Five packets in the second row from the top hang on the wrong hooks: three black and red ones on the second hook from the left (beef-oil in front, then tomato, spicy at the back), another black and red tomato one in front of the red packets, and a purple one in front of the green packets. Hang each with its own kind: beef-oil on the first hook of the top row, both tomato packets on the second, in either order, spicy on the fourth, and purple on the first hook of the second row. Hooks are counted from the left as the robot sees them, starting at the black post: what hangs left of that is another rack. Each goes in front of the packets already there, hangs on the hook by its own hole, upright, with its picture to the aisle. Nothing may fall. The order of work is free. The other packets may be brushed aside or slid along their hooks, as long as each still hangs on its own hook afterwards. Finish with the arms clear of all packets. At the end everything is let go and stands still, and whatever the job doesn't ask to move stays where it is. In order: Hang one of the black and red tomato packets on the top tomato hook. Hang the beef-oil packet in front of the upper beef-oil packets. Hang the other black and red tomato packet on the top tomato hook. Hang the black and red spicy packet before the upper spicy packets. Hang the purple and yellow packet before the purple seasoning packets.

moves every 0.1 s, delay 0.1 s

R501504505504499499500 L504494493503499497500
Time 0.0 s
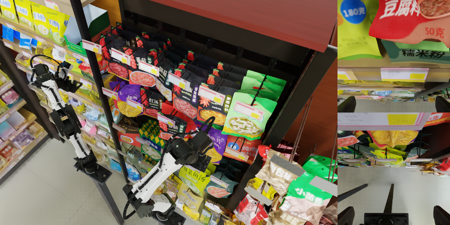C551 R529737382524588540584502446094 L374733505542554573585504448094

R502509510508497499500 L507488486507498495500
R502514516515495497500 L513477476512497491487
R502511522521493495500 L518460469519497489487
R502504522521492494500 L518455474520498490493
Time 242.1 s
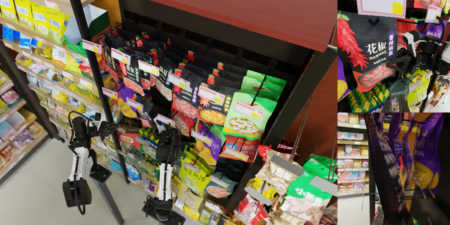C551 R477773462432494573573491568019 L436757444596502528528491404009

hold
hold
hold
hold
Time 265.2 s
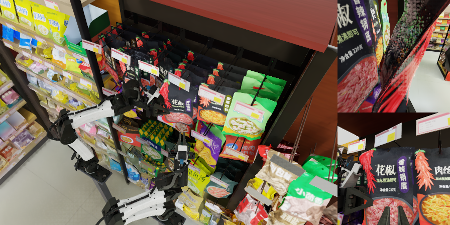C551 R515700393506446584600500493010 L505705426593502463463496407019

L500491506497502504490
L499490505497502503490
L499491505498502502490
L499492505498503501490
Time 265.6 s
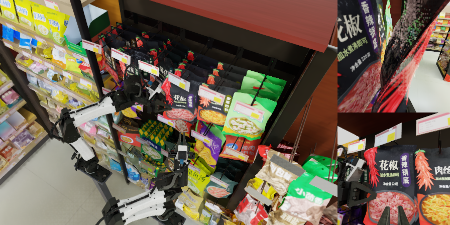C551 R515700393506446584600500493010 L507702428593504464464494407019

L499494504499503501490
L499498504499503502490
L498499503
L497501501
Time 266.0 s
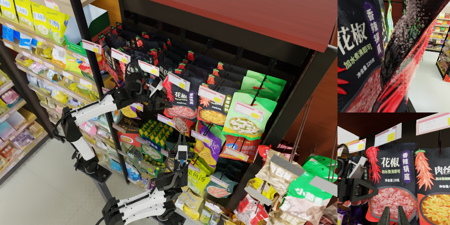C551 R515700393506446584600500493010 L508700430593504463464494407019

L497503500498502501490
L497503500498502501490
L497503500
L497503500
L497503500
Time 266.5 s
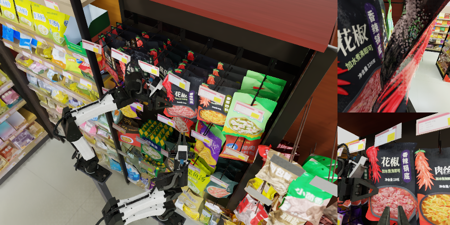C551 R515700393506446584600500493010 L507700430593504463463494407019

L498503500
L499503500
L499503500
L500503501
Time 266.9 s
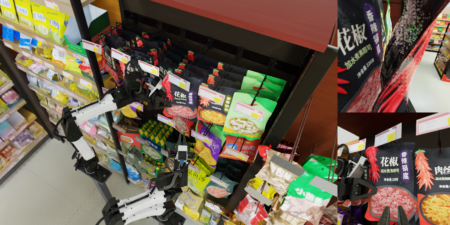C551 R515700393506446584600500493010 L507700429592504461461493408019

L500503501
L500502501
hold
hold
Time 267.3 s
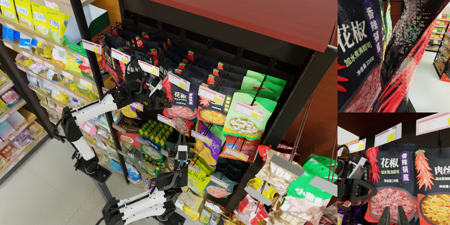C551 R515700393506446584600500493010 L507701429592504461461492408019

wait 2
L499499501
L499499502
L499499503
L499499503501499500490
L499500502
hold
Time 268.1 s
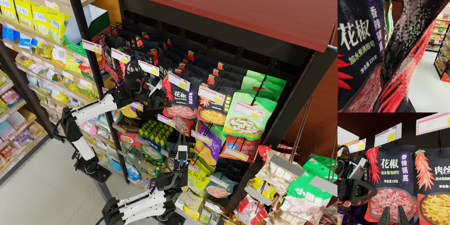C551 R515700393506446584600500493010 L507701431592504462462492408019

L499501501500499501490
L500502502499499502490
L500503502499498503490
L500505503498498504490
L500507503497498505490
L500508504497498505490
L500509504496497506490
L500510505495496507490
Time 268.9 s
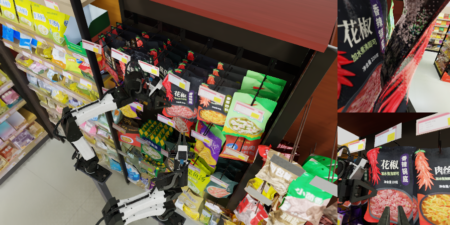C551 R515700393506446584600500493010 L506702431593505463463490407019

L501510505495496507490
L502509505495495506490
L502507505496495505490
L502506505497496505490
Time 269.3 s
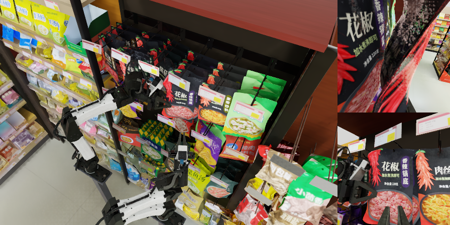C551 R515700393506446584600500493010 L506703431593507463464487408019

L502506504497496505490
L501506504497496505490
L501506504497496505490
L501506504497496505490
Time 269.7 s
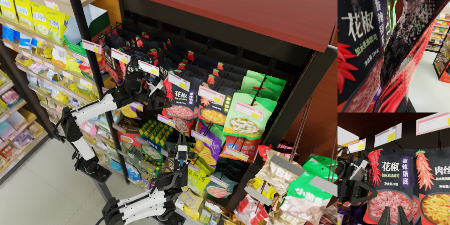C551 R515700393506446584600500493010 L507703432593507464465487407019

L501506504497496504490
L501504502498497503490
hold
hold
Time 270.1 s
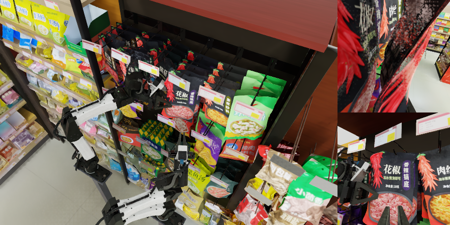C551 R515700393506446584600500493010 L507705433594509467469484406019

hold
hold
hold
hold
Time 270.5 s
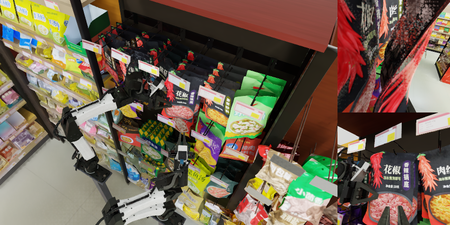C551 R515700393506446584600500493010 L507705433594510467469484406019

L500499501
L502500502501501499490
L504500504502502497490
L506501505502504496490
L508501506503505495490
L510501508504505494490
L511501510505505493490
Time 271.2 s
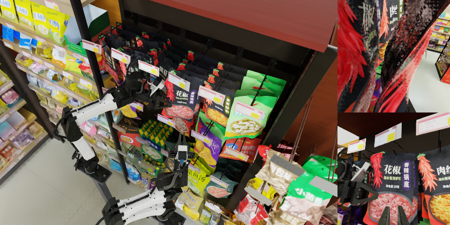C551 R515700393506446584600500493010 L508705434594509467468485406019

L511501510505506492490
L512501511506506492490
L512501511506506491490
L512501512507506491490
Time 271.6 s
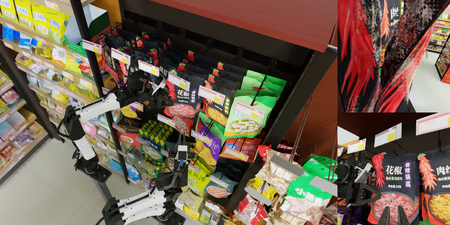C551 R515700393506446584600500493010 L510705436593506464465488407019

L512501512507506491490
L512501513507506491490
L512501513507505491490
L512501514507504492490
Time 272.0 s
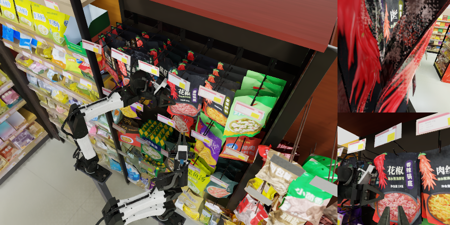C551 R515700393506446584600500493010 L512706438591502459459492409019

L512501515507503492490
L510501513506502493490
L509501512506500493490
L507501510505499494490
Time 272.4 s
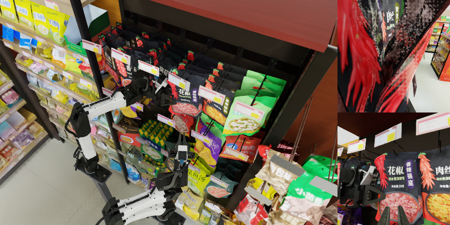C551 R515700393506446584600500493010 L513706438590501456456494410019

L506501508505499494490
L506501508505499494504
L506501508505499494500
L506501508505498495500
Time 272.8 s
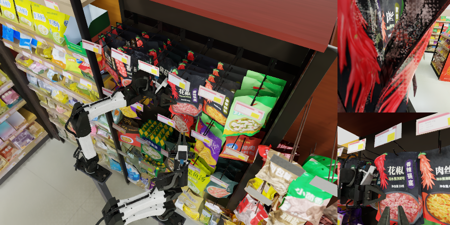C551 R515700393506446584600500493010 L513706438590501456456494410019

L506501509505498495500
L506501509505498495490
L506501508505499495514
L505501508504498495513
L497501511504496496517
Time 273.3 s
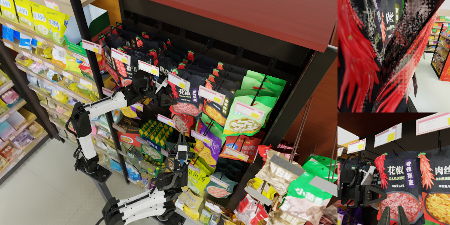C551 R515700393506446584600500493010 L513705438589499454454497411030

L490503515502493498508
L479506520500490500505
L468506526499486502500
L459506521498482503500
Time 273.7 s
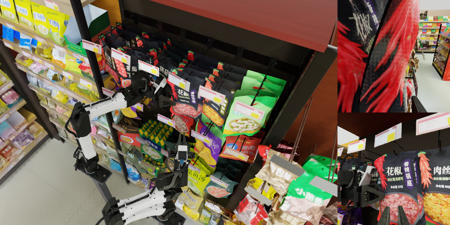C551 R515700393506446584600500493010 L510705440590496457457502410038

L455504509497480503500
L456504490497480503500
L456500472498482503500
L462499469498485503500
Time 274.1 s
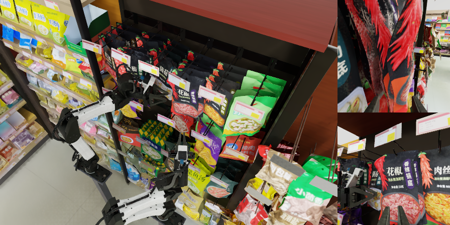C551 R515700393506446584600500493010 L497705445598495481481502402038

L468510465496488504500
L475525464495490506500
L485544464493493508500
L491549464494496508500
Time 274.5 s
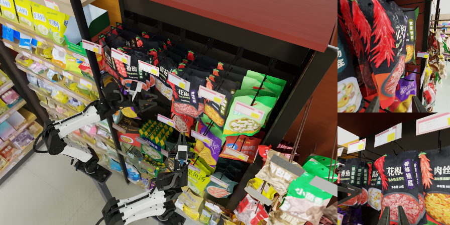C551 R515700393506446584600500493010 L488705435599491494494503400038

L495538475496499507500
L496535476498500505506
L495531472500500502506
L493525472
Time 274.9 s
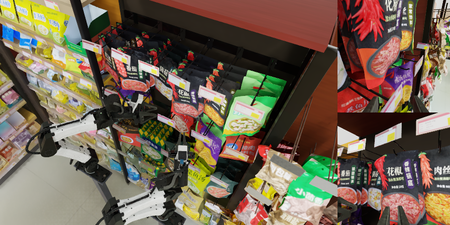C551 R515700393506446584600500493010 L488717429600497498498498400044

L495524471
L496524475502501498500
L500536476501500498506
L504540475501500499506
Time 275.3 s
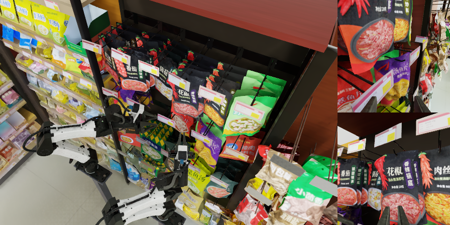C551 R515700393506446584600500493010 L489728422600497499499498400046

L507537484502498498506
L511536489502497498500
L507525492
L507525491502499498500
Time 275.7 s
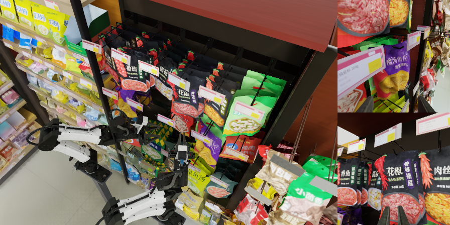C551 R515700393506446584600500493010 L493742420600499504504499400052

L507524491502499497500
L510535489501499499506
L511542489501499501506
L510537490501498500506
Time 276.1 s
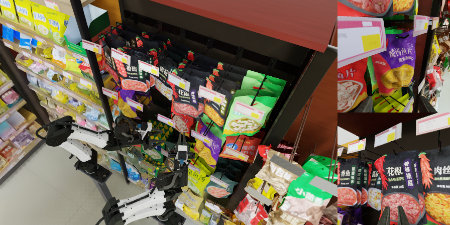C551 R515700393506446584600500493010 L496753420600499510510499400057

L508530490502498498500
L504517490502500497500
L502514490502500497500
L501511490501501497500
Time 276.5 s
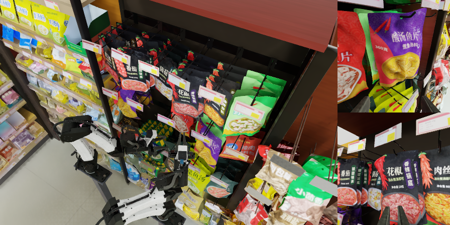C551 R515700393506446584600500493010 L499762420599499516516500401060

L502516488501502499500
L501518488501502501500
L500513488501503501500
L499511488501503501505
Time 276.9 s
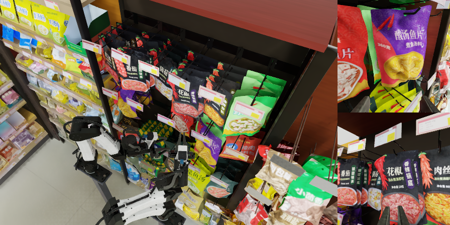C551 R515700393506446584600500493010 L501766420598497519519499402060

L499512488501504502505
L500515487501504503500
L500517486501504504500
L500517486501504504500
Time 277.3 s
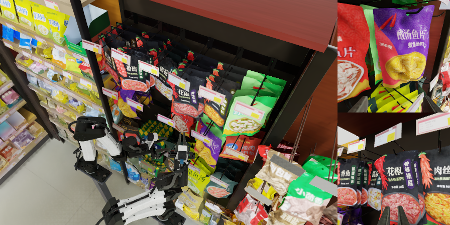C551 R515700393506446584600500493010 L501768421598496521521499402065

L499514486501505504500
L499511487501505503500
L498509487501506503500
L498510486501506504500
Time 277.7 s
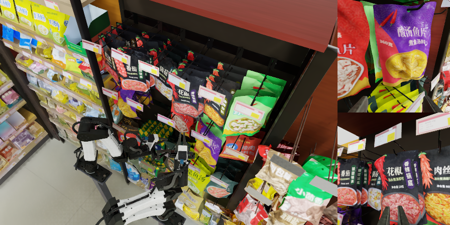C551 R515700393506446584600500493010 L502769421597495522522499403065

L498510486501506505500
L498511486501506505500
L499509488501506504500
L500507491501505504500
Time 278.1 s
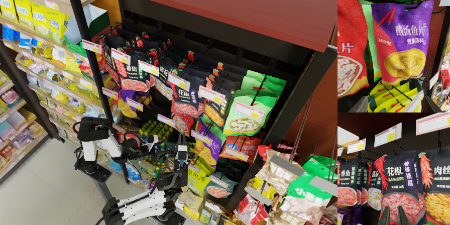C551 R515700393506446584600500493010 L501770419598496521521500402065

L501505493501504503500
L501504494500503503500
L500503496
L500500498
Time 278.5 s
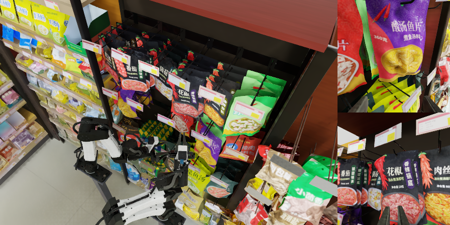C551 R515700393506446584600500493010 L501772417598499518518501402065

L500497500
L500496500
L500495501
L500496501
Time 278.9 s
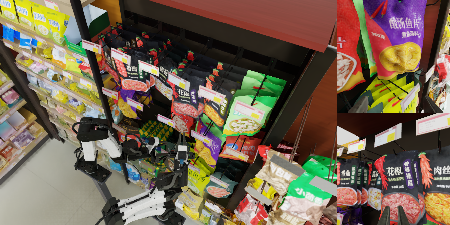C551 R515700393506446584600500493010 L501772417598500517517501402065

L500496501
L500497501
hold
hold
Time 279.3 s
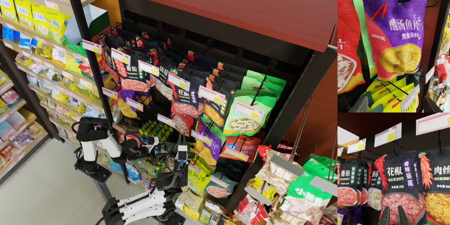C551 R515700393506446584600500493010 L501772417598500517517501402065

hold
L512500496500498499492
L524501491500496499492
L537503487500495499480
L543508489500492501484
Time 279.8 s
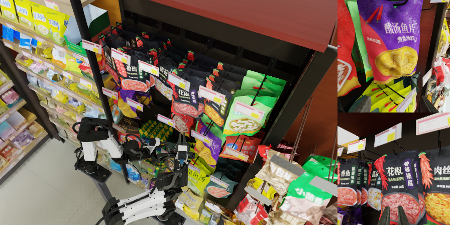C551 R515700393506446584600500493010 L507769412599496516516500401050

L542513493500490503492
L541515494500489504485
L542518494500488504485
L541521494501488505492
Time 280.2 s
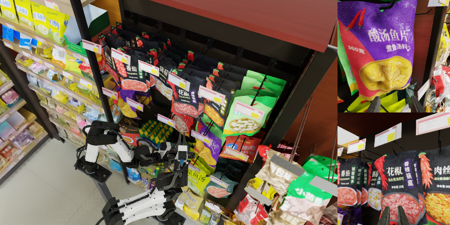C551 R515700393506446584600500493010 L520768407598494520520499402028

L541523494501488506485
L541523494501488506485
L540523494501489506492
L540524499502489507500
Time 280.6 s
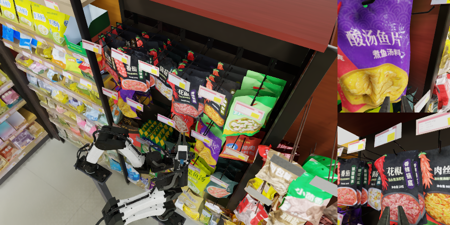C551 R515700393506446584600500493010 L534769402596493527527497404013

L541526505502490507500
L541526512502490507500
L540527516502491508500
L536529518502492508495
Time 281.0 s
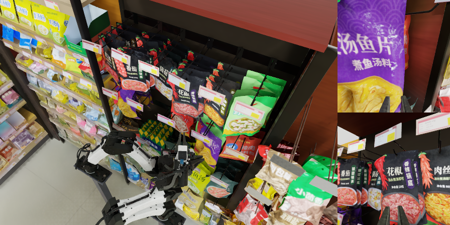C551 R515700393506446584600500493010 L547769400595493532532497405013

L533529521502492508495
L525529525502493508500
L518529525502494508500
L513528524502495508500
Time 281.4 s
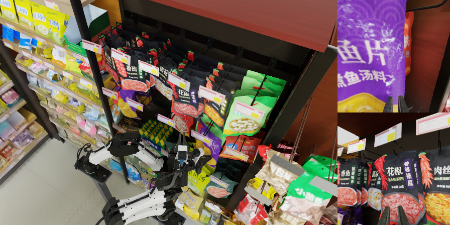C551 R515700393506446584600500493010 L555770404593494535535498406007

L513526522502496507500
L513526520502497506500
L514526520502498506500
L514527519502498506500
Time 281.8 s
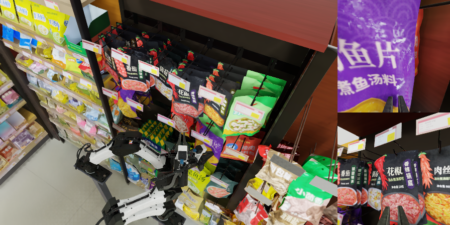C551 R515700393506446584600500493010 L558770409592495538538498408007

L514526519502499506500
L512526515502499506500
L510526512502500506500
L503525505502500506500
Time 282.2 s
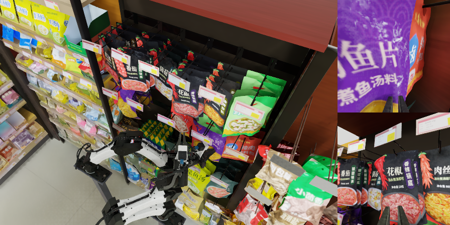C551 R515700393506446584600500493010 L560770412592495539539498408007

L496525500502501506500
L485525494501501506500
L474523488501502505500
L468508484501503501506
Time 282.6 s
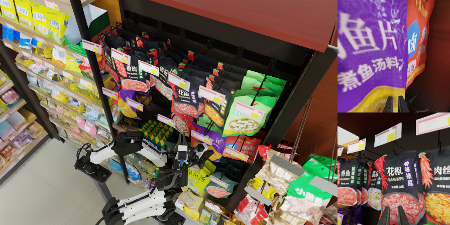C551 R515700393506446584600500493010 L556780412592503538538503408007

L467486479500503496506
L466472482500504492510
L463468488500504490507
L460473500499505491518
